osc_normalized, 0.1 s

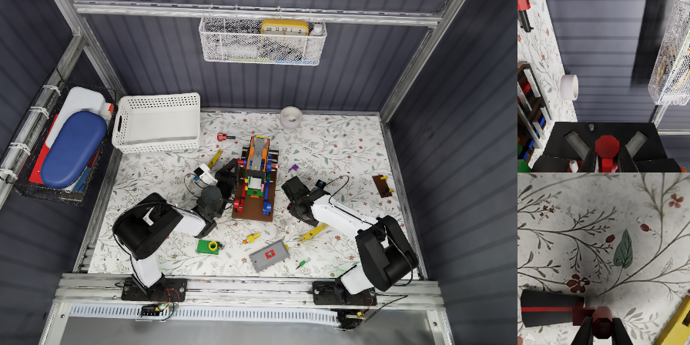R 261 -197 33, 28 -18 -94, -50 -86 1, 16. L 389 62 153, 95 -30 1, -1 0 100, 16. Camera -100 -15 981, 48 -1 -88, 2 -100 2

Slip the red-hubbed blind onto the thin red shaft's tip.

[0.000, 0.000, 0.000, 0.001, 0.004, -0.007, 1.00, 0.000, 0.000, 0.000, 0.000, 0.000, 0.000, 1.00]
